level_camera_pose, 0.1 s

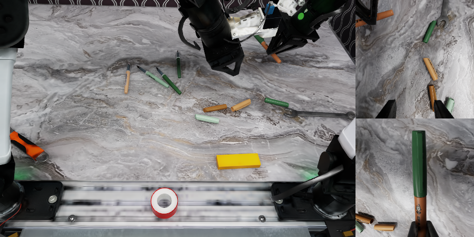R 253 396 558, -39 90 18, 89 31 34, 10. L 127 359 458, 49 85 19, 13 15 -98, 43. Camera 489, 2 77 64, 100 -3 0
R563599390461590518589531534010 L532590365549585519513515402043

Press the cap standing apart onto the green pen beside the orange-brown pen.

R585602392488597522599509513000 L537600361527595513544500410044
